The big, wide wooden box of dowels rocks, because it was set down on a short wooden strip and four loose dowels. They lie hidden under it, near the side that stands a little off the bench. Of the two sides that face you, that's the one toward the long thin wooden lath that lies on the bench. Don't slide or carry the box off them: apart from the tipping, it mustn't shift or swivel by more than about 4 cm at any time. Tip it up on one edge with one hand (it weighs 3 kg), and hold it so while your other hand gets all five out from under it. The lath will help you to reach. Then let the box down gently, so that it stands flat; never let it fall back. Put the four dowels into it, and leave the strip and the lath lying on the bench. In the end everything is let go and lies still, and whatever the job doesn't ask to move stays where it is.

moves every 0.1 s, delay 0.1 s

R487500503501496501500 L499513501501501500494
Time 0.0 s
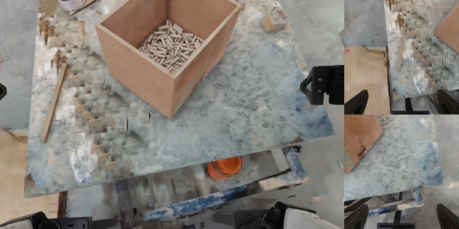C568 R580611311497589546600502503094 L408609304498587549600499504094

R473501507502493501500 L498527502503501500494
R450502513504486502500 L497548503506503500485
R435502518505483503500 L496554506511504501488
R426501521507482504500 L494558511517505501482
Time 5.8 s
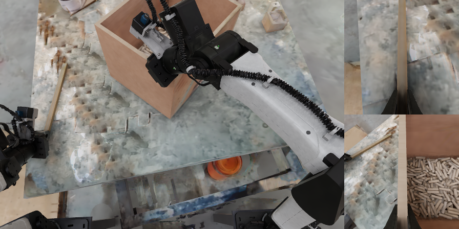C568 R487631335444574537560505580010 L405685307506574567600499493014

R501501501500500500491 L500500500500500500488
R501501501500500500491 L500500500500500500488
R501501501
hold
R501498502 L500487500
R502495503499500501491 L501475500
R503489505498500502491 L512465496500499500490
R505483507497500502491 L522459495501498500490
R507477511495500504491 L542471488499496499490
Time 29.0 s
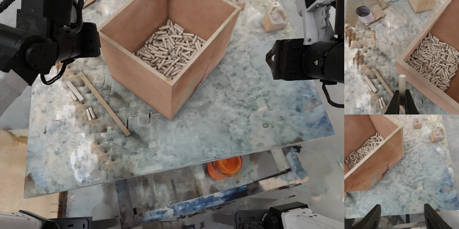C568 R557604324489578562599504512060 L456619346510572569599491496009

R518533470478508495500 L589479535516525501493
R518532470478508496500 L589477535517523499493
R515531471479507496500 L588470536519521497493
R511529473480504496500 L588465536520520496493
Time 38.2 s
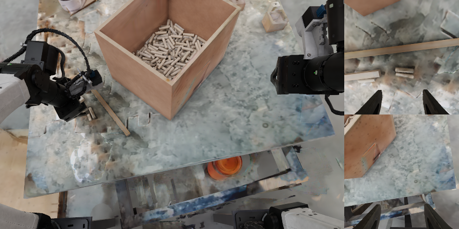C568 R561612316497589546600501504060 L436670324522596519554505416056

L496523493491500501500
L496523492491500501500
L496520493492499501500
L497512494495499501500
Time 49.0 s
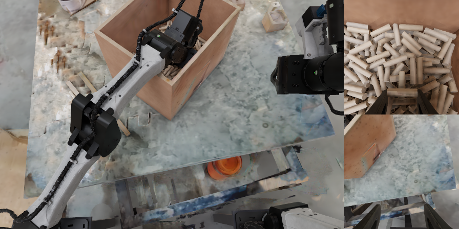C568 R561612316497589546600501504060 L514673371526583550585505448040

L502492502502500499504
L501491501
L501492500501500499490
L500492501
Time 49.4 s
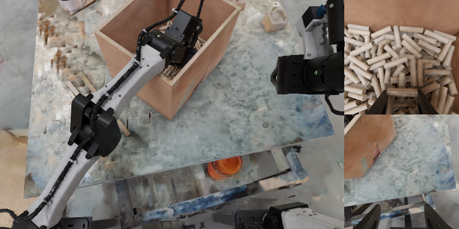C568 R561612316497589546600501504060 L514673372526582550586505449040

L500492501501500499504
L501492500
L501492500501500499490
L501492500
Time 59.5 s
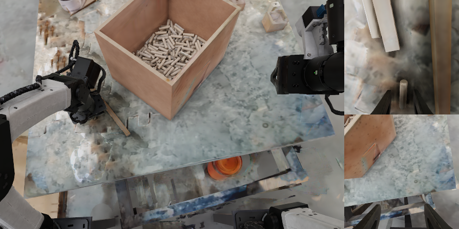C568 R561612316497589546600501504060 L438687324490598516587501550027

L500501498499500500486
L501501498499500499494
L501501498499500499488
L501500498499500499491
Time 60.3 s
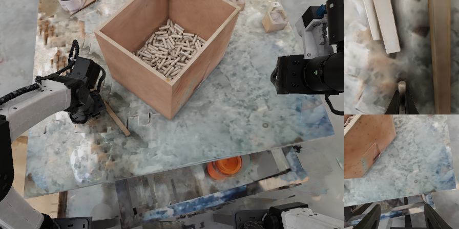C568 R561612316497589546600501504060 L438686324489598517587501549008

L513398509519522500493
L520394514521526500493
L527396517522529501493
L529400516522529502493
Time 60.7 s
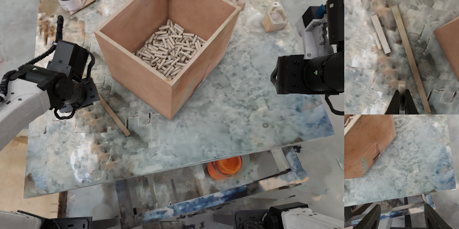C568 R561612316497589546600501504060 L441660327495593536594493532008

L532401516522530502493
L534400516523531502493
L542404520525531501493
L551408523525531500493
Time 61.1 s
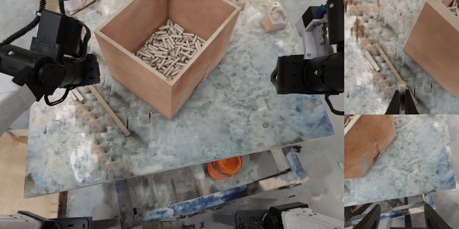C568 R561612316497589546600501504060 L450636335504584554599491506008

L564426528524529500493
L573444536522527500493
L580469542518524501493
L582479547518521500493
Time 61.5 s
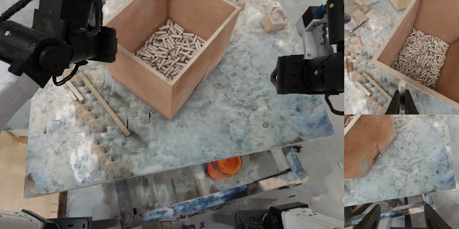C568 R561612316497589546600501504060 L468618344519572566598494479008

L583477548519519498493
L583471548521517496493
L580468549522516495493
L577471547521515495493
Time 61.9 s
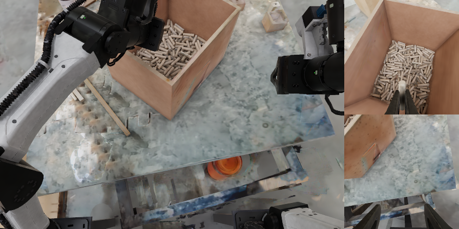C568 R561612316497589546600501504060 L493623358529568568592499462008

L561491542517512495493
L548510536514509496493
L530527525507507499493
L524530520504506499493
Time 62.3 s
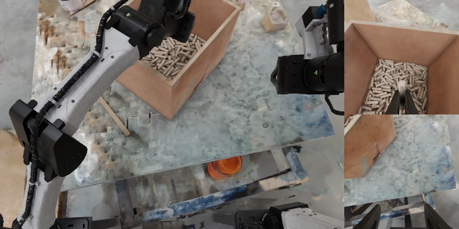C568 R561612316497589546600501504060 L510631371535562570589502454008

L518531512500505501493
L514532506498505502493
L511534503495505503493
L510537501493505504493
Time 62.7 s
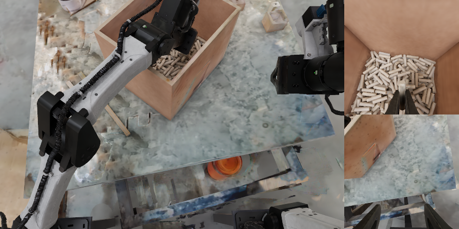C568 R561612316497589546600501504060 L512649373531569565588504453008

L508536499492504504493
L507534497491504505493
L506526497492504504493
L506518497494504502493
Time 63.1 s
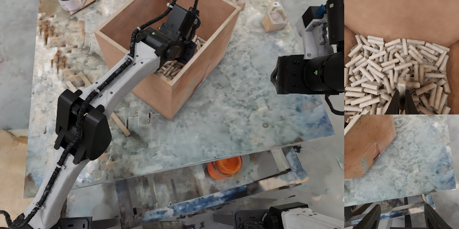C568 R561612316497589546600501504060 L512666373526578557588506452008

L505509496495504501493
L506503496497504500493
L507495499499504498493
L506492498500504498493
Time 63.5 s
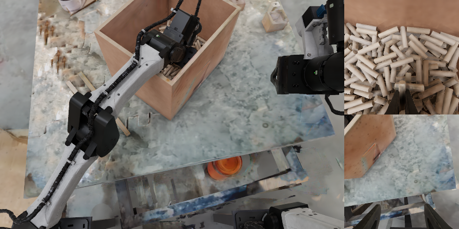C568 R561612316497589546600501504060 L512673373523582552587506452008

L507491499501504498493
L507490500501504497493
L507490500501504497493
L507490500501504497493
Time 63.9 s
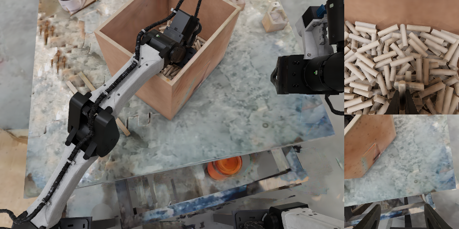C568 R561612316497589546600501504060 L512673372523582552587506452008

L507490501501503498493
L505491501501502498493
L503495501
L500503497
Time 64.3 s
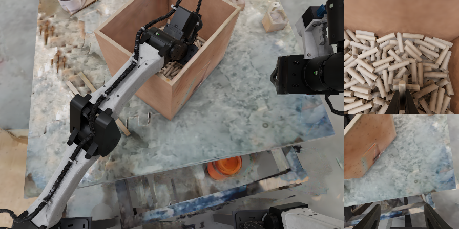C568 R561612316497589546600501504060 L514670373527581552586504450009

L499503498
L499503499
L499503499
hold
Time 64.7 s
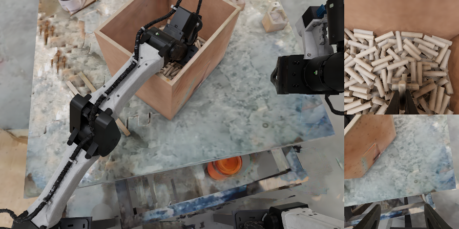C568 R561612316497589546600501504060 L514671373527581551586504449009

hold
L500498501
L500497501
L500497501
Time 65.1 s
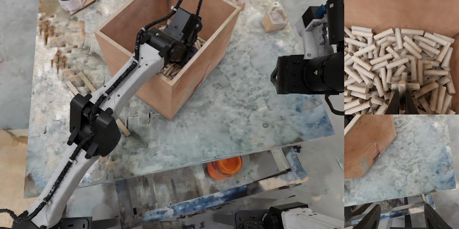C568 R561612316497589546600501504060 L514672372526582551586504449009

L500497501
L500496501501500500517
L500495501501500500517
L501484502503500499513
L501474502505500498500
L502459503508500495500
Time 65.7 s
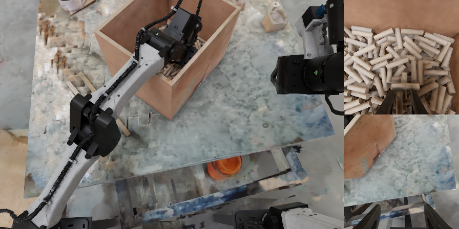C568 R561612316497589546600501504060 L513672372526582551586504449024

L502444504512500493500
L506415508519500488500
L510390514526500484500
L512378516530500481500
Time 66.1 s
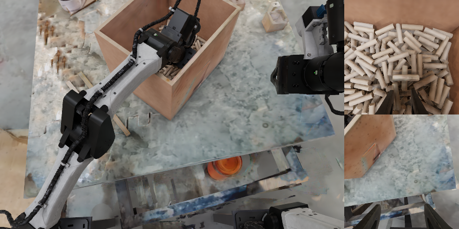C568 R561612316497589546600501504060 L512667370527581552586504449024

L511379515530500481500
L504387504525500485500
L498394496520500488500
L482403483513500493500
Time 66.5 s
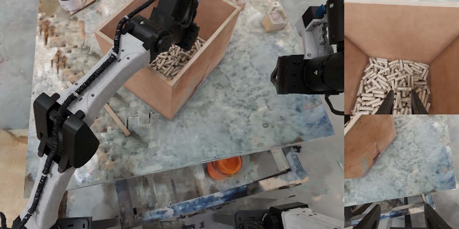C568 R561612316497589546600501504060 L514639373538563567586502449024

L468408475509500495500
L443427470504501499500
L425447469501502501500
L410467474498503503500
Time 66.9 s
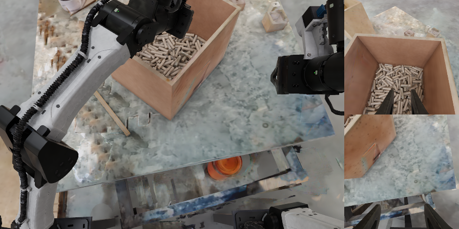C568 R561612316497589546600501504060 L506618365541558570585503448024

L408476478497503503500
L415481475496505503500
L421482470496508503500
L424486467496510503500
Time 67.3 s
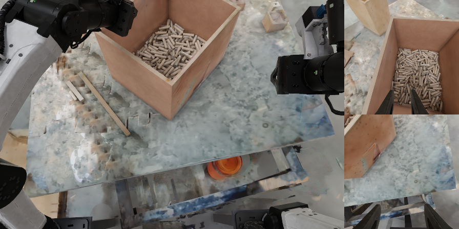C568 R561612316497589546600501504060 L474613360537564567586503449024

L424491465495510504500
L429509465492512506507
L436526464490513507507
L449548466487515509511
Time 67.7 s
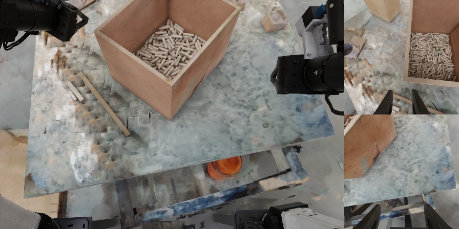C568 R561612316497589546600501504060 L447614354535571561584504446028

L460560468485516509508
L469564473486516510512
L472568478487515510508
L471577482486514510516
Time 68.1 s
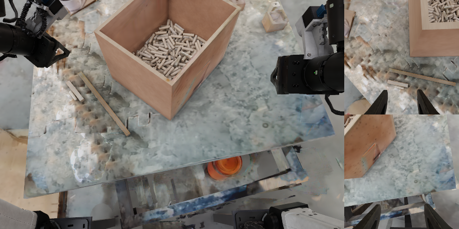C568 R561612316497589546600501504060 L432634345533583544577503436043

L469583485485513510512
L471578491488511510506
L475571495491509510500
L481556499495507509500
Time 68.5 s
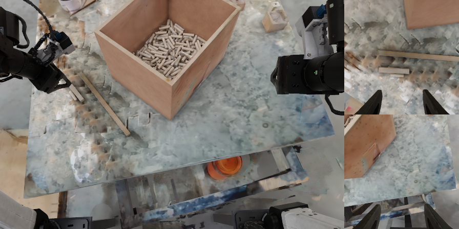C568 R561612316497589546600501504060 L424659339530592525569497428056

L486547502498505507500
L489533503499502505500
L490525503500501504500
L492515503
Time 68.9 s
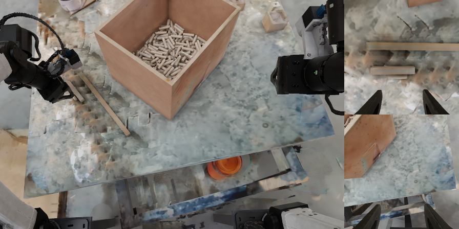C568 R561612316497589546600501504060 L422673338527594520565498424056

L493510501
L494508499
L494508498
L494508497497499501500
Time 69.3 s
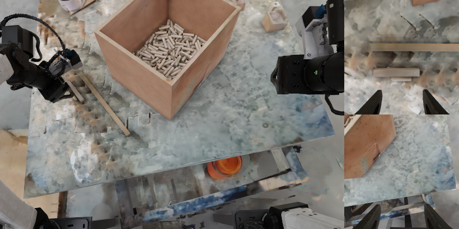C568 R561612316497589546600501504060 L421674340526594522564500423056

L495507496
L496505497
L498502498
L500501498
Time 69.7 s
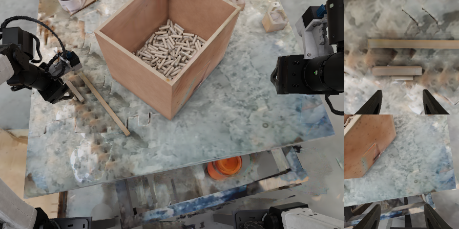C568 R561612316497589546600501504060 L420676339525595520565499424056

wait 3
L501511499
L501521500
L501528500
L501529504
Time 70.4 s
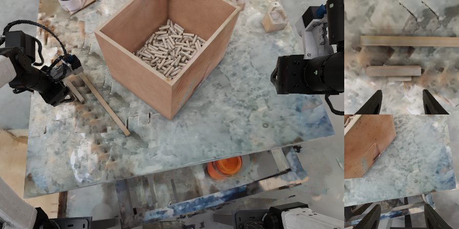C568 R561612316497589546600501504060 L420680337525595517565497424056

L500520508504500500500
L500513510505500500500
L500504510505500500500
L500503507503500500500
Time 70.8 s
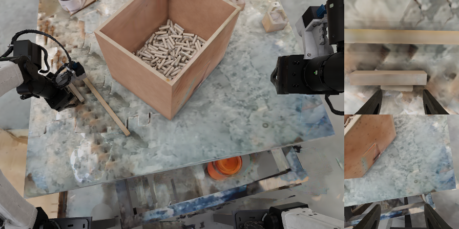C568 R561612316497589546600501504060 L420687337525595518565497424056

L501503504
L501503503
L501503502
L501503502
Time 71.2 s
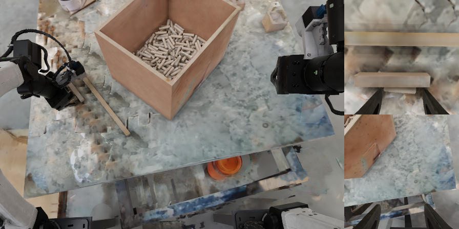C568 R561612316497589546600501504060 L420687338525595519565499424056

L501503501
L501503500
L501503499
L501503498
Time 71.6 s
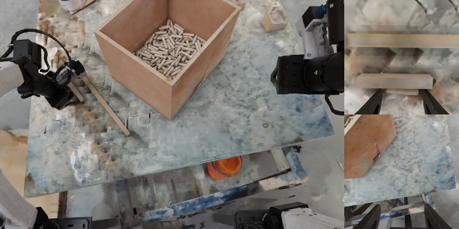C568 R561612316497589546600501504060 L420687339524595520565500424056

L501502498
L501502498
L501502498
L503501500499500500495
L504500503499500500495
L504500503499500500491
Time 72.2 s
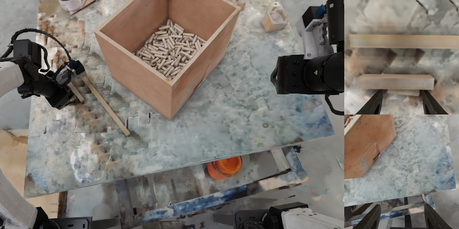C568 R561612316497589546600501504060 L420687340524595521565500424053

L503500503499500500494
L502500502499500500490
L502500502499500500493
L502500501499500500489
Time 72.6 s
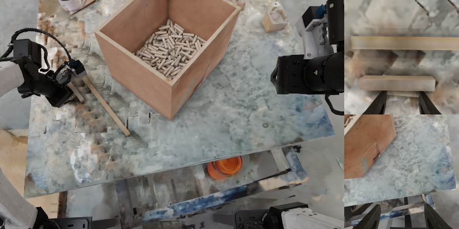C568 R561612316497589546600501504060 L420687340525594521565500424042

L502500501499500500492
L501500501499500500493
L501500500499500500493
L501500499499500500493
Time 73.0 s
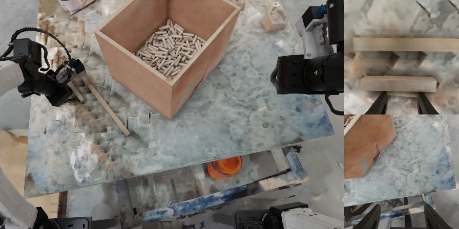C568 R561612316497589546600501504060 L420687341525594522565500424040

L502500498
L502500498
L501500498
L501500498
L501500499
L502500498
L502500498
L501500499
L502500498
L502500498
L502485499500499499490
L502470499502498498490
L504444500505496495490
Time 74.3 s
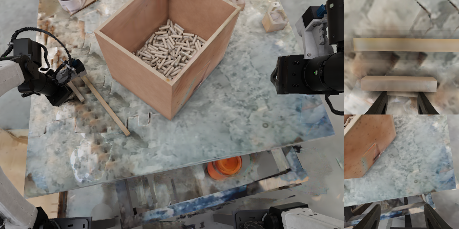C568 R561612316497589546600501504060 L420687341525595521565500424040

L506417503509495493490
L514392510515493491490
L521375516521492489490
L529374516523492488490
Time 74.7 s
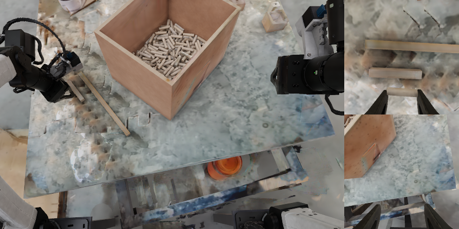C568 R561612316497589546600501504060 L421674341527593523569498427040

L537382512521492486490
L542388510519493485490
L543389509519492485490
L548391511520491485490
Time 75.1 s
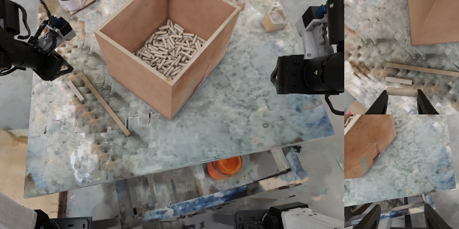C568 R561612316497589546600501504060 L430646347533586539574502433040

L555392510521491485490
L566405512521492486490
L572417514521491487490
L574434519520490489490
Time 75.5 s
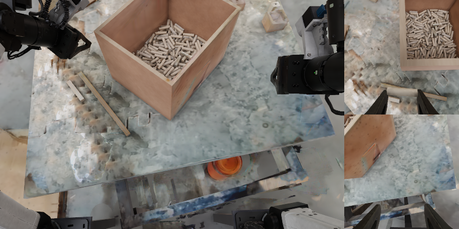C568 R561612316497589546600501504060 L450627351540578549578500437040

L573444526521489490490
L573454534521489491490
L572463538519488491490
L572465539519488490490
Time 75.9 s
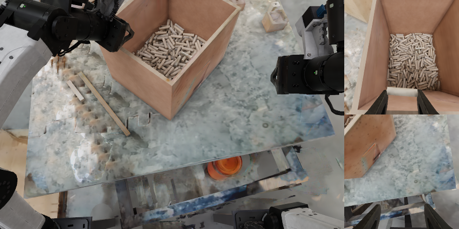C568 R561612316497589546600501504060 L477623355542572556579501439040

L572460538520489489490
L569458537521489489490
L566459537520490488490
L549479536517491489490
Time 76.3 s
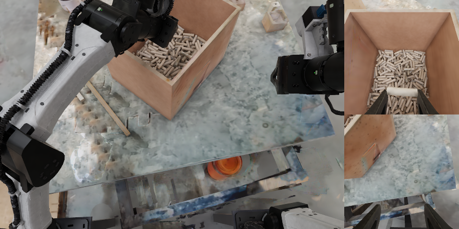C568 R561612316497589546600501504060 L504627363541567562582502443040

L532497536515492491490
L513513529509493495490
L506516526507494496490
L502519518503495499490
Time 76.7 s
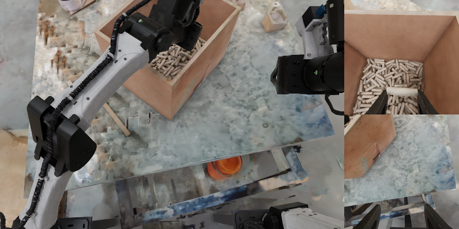C568 R561612316497589546600501504060 L516639370540566564584503445040

L499522513500496501490
L498524511497496502490
L497525508496497503490
L496519507496497503490
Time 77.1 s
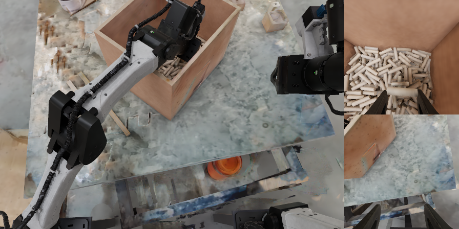C568 R561612316497589546600501504060 L516659371534574558584503446040

L495513506497497503490
L496503508499497502490
L497497509500497501490
L497490509502497500490
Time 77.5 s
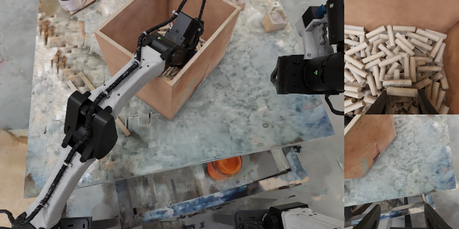C568 R561612316497589546600501504060 L515673370528582549584504446040

L496486508502497499490
L495484507503497499490
L496484507503497499490
L496483507503498499490
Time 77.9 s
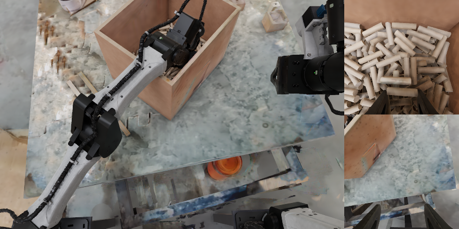C568 R561612316497589546600501504060 L516675370527583548584504446040

L496484507503498499490
L496484507504498499490
L496483507504498498490
L496484507504498498490
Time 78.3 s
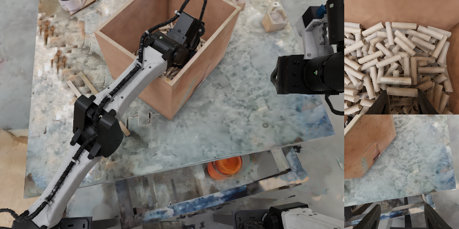C568 R561612316497589546600501504060 L516675370527583548584504446040

L496484506504498499490
L496484506503498499490
L496484506503498499490
L496484505503498498490
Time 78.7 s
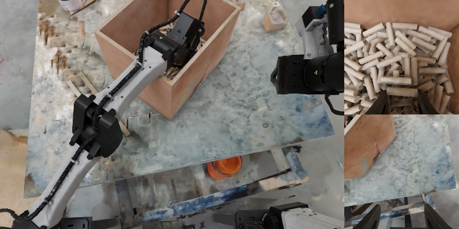C568 R561612316497589546600501504060 L515675370526583549585504447040

L499487504503499498490
L503487502503500498490
L505486502503501498490
L506487502503501498490
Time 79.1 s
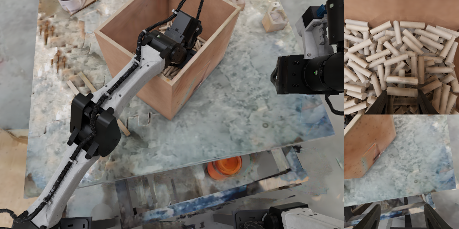C568 R561612316497589546600501504060 L513675371525584549586505449040

L506487502503501498490
L505490501502501498490
L504495500
L503497499
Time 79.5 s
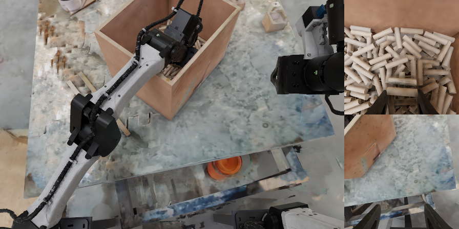C568 R561612316497589546600501504060 L514672372526582551586505449040

L503497499
L502500498
L502499499
hold
L501498499500500500517
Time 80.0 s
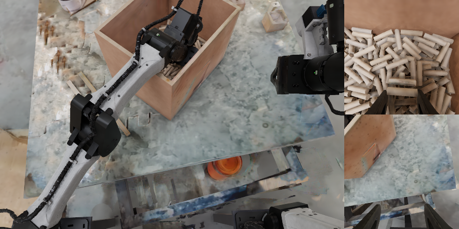C568 R561612316497589546600501504060 L514671372526582552586505449040

L500501498499500500517
L500493499500500499512
L499482500502500498500
L501469500505500496500
